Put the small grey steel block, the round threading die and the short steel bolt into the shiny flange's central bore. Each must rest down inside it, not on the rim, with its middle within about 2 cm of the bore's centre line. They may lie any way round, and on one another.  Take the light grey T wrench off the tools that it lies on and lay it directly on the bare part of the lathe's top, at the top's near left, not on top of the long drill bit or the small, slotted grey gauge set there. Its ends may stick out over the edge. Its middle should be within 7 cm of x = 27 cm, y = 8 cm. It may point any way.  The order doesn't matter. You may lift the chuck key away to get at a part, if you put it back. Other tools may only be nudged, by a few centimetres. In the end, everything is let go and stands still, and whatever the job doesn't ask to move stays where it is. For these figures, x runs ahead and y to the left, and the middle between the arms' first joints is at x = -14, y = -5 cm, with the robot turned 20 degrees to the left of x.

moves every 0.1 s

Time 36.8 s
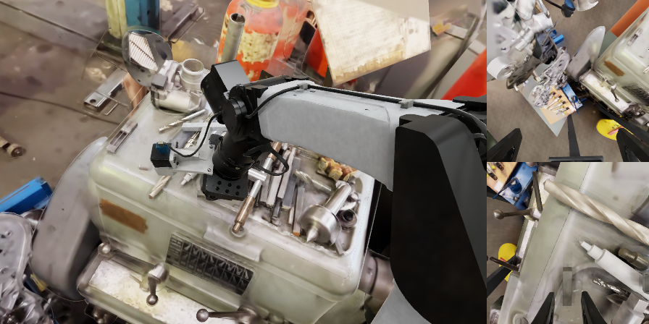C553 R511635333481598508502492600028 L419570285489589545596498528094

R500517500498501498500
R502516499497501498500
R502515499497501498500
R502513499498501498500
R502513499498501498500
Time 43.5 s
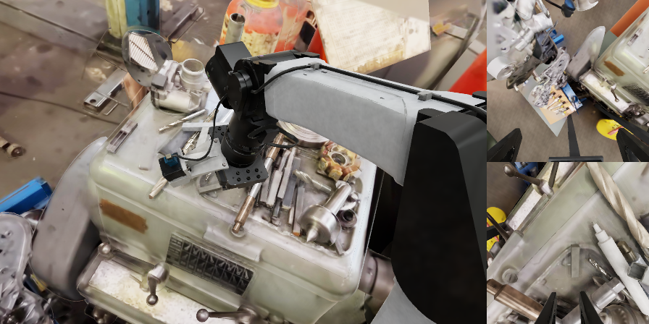C553 R516629335490599507466490593024 L419570285489589545596498528094

R499517502
R499518504
R499518505
R499519505
R500520504
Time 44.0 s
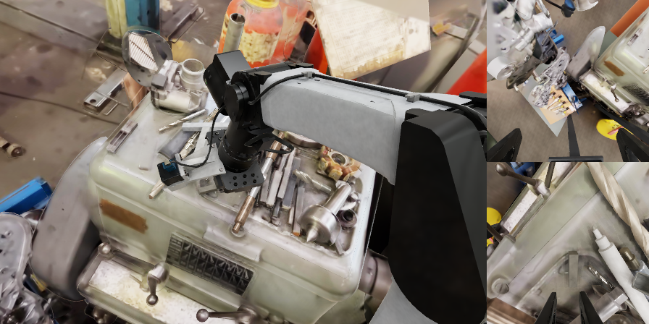C553 R515633336489599509466487593024 L419570285489589545596498528094

R501519503
R501517502
R501516502
R501516503498501498500
R501516503498501497500
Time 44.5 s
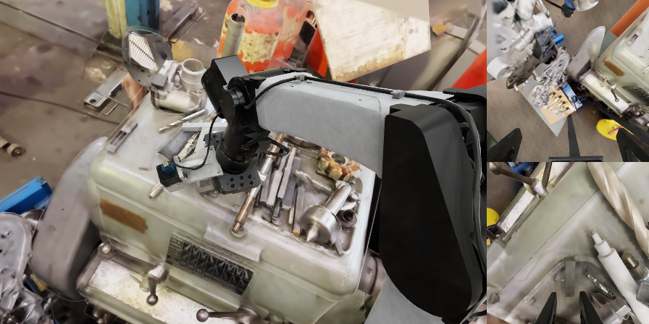C553 R514636337489599509466487593024 L419570285489589545596498528094

R498514500498501497500
R496510498
R497507499
R497507498
R498507498500502498500
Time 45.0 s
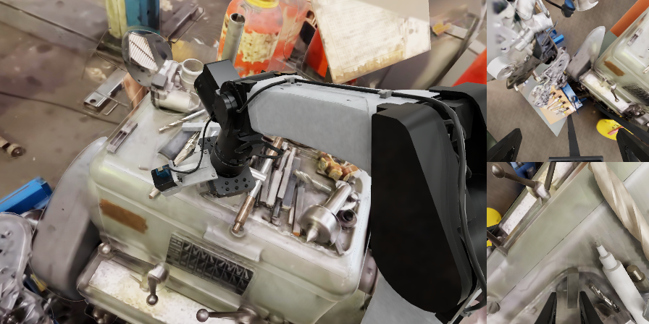C553 R513637336489599508464488593024 L419570285489589545596498528094

R499508498500502498500
R501508499500502498500
R503507500499503498500
R504506501499503498500
R504506501499503498500
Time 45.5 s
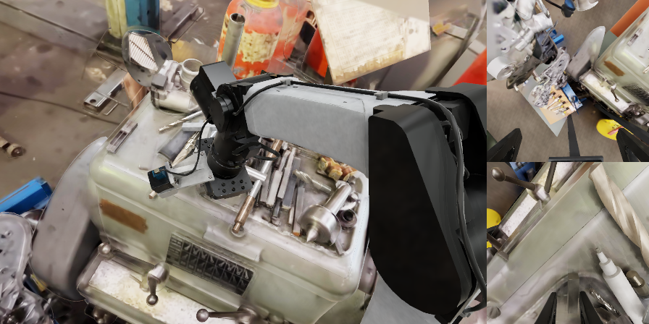C553 R511638335489599508465488593024 L419570285489589545596498528094

R504506501500502498500
R504506501500502498500
R503506500
R503505500
R502504499
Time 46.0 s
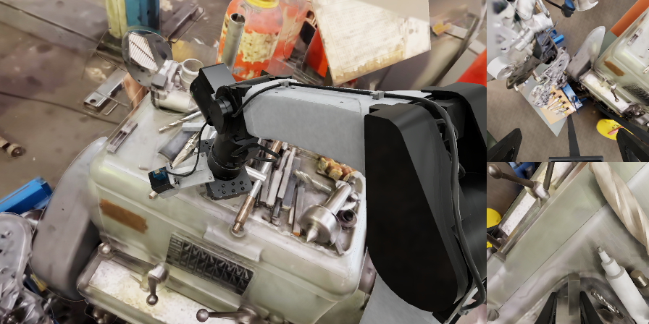C553 R512639335491599509466489593024 L419570285489589545596498528094

R501502500
hold
hold
hold
R500500500499500500476
R500500500499500500475
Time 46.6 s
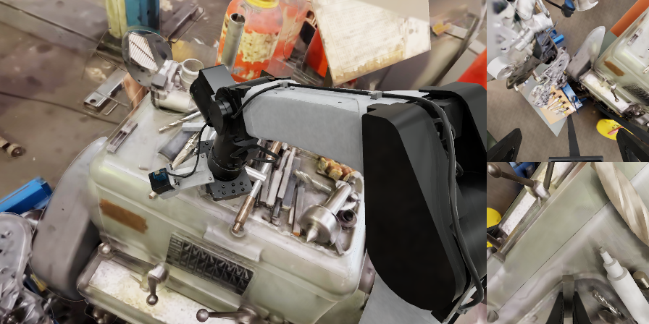C553 R512639335491599509466489593010 L419570285489589545596498528094

R500500500500500500491
R499499500500500500491
R499499500500500500491
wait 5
R501485503
R503470505
R509450509501503500491
